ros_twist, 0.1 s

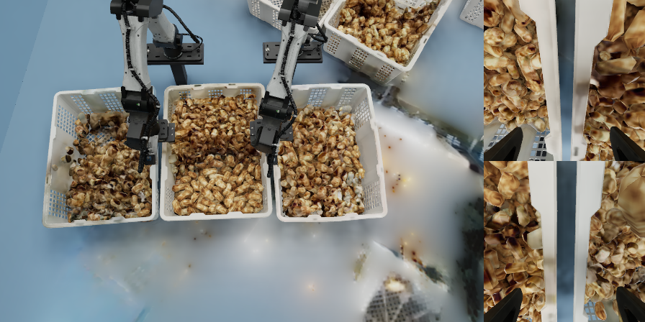R 335 -256 189, 11 -1 -99, 5 -100 2, 93. L 324 118 187, -4 4 -100, 1 -100 -4, 86. Camera 760 9 1292, -31 1 -95, 2 100 1

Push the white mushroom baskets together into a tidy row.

right_twist: {linear: {x: -0.002, y: -0.007, z: -0.083}, angular: {x: 0.00, y: 0.03, z: -0.01}}
right_gripper: {position: 0.094}
left_twist: {linear: {x: 0.001, y: 0.009, z: -0.075}, angular: {x: -0.01, y: -0.04, z: 0.02}}
left_gripper: {position: 0.086}
